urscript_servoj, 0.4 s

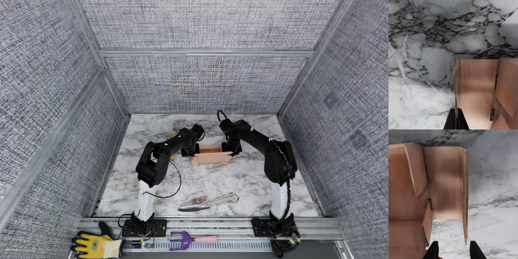R joints 26 119 98 -69 0 23, 354 -132 66, -1 -2 -100, 5 -100 2, 32. L joints -31 120 91 -52 -5 -35, 375 93 35, 17 0 -98, 7 -100 1, 2. Camera -124 72 881, 64 0 -77, 0 -100 0
servoj([0.4514, 2.0763, 1.7046, -1.2054, 0.0034, 0.3974]) # right
rq_move(167) # right
servoj([-0.5431, 2.0982, 1.5846, -0.9133, -0.0888, -0.6110]) # left
rq_move(250) # left

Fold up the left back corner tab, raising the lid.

servoj([0.4262, 1.9783, 1.6120, -1.0658, 0.0501, 0.3785]) # right
rq_move(165) # right
servoj([-0.5602, 2.0830, 1.5721, -0.9616, -0.0794, -0.6028]) # left
rq_move(255) # left
